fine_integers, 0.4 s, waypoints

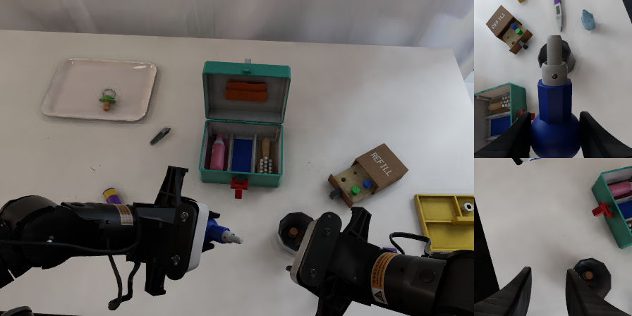R 127 -77 205, 31 53 -79, 91 -41 9, 28. L 162 59 210, 26 -65 -71, -88 14 -45, 37. Camera 6 10 693, 50 2 -87, 5 -100 1
12660,-7660,20543,-22723,-15246,-8448,2763,16221,5949,20963,16151,-22230,10945,3739

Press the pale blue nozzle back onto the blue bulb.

13171,-14744,11422,-27446,-13594,-2441,2770,16226,5944,20976,16149,-22230,10950,0
